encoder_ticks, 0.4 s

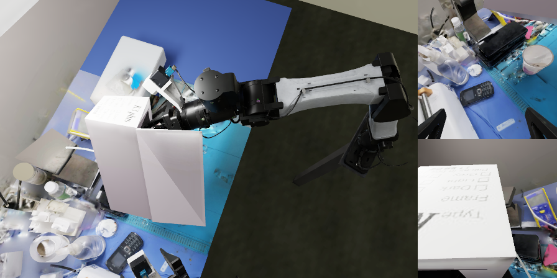R joints 37 118 104 -1 -8 39, 490 87 287, 68 69 -25, 42 -64 -64, 22. L joints 13 64 44 -20 21 31, 339 326 177, 77 -19 -60, -38 -90 -20, 94. Camera 265 181 867, 17 -25 -95, -83 -56 0
2470,3393,3233,2041,1952,2491,22,2199,2777,2549,1819,2288,2403,94

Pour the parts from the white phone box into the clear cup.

2471,3413,3113,2262,1960,2486,0,2199,2777,2549,1819,2288,2403,94
